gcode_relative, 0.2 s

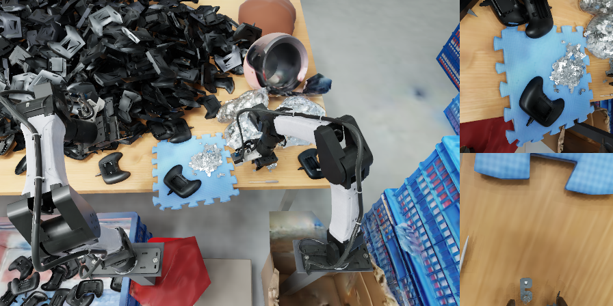R 319 -96 28, -4 21 -98, 94 35 3, 25. L 285 319 239, 40 -46 -79, 0 -86 50, 84. Camera -192 21 886, 55 -2 -84, -2 -100 1

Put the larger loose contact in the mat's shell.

T1 G91 G1 X-1.5 Y-0.1 Z-4.6 A-0.5 B0.5 C-0.1 S24.5
T2 G91 G1 X0.0 Y0.0 Z0.0 A0.0 B0.0 C0.0 S84.0
